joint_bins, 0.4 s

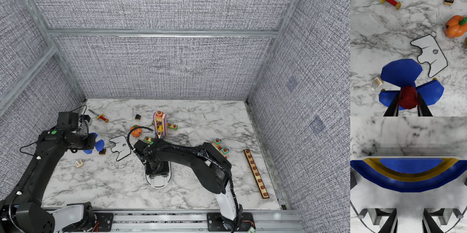R joints 58 115 85 -60 0 51, 199 15 35, -1 0 -100, 13 -99 0, 31. L joints 6 69 62 -55 3 5, 289 322 177, 47 0 -89, 0 -100 0, 24. Camera -128 -60 869, 64 -1 -77, 0 -100 1

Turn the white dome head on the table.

128 130 126 131 129 128 0 128 128 128 128 128 128 0
